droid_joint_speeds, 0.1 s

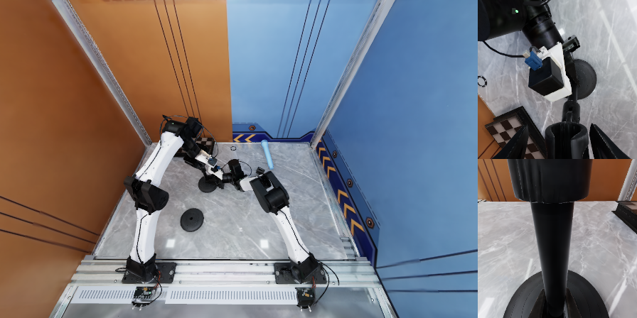R joints 32 144 88 33 -56 -18, 421 115 43, 1 98 -21, 100 -1 0, 16. L joints -21 133 147 -94 11 101, 426 117 193, 10 -24 -97, -84 50 -21, 63. Camera -56 -62 796, 64 0 -77, 0 -100 0

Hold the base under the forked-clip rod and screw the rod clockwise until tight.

[0.00, 0.01, -0.02, 0.03, 0.00, -0.01, 0.55, 0.00, 0.00, 0.00, 0.00, 0.00, 0.00, 0.32]
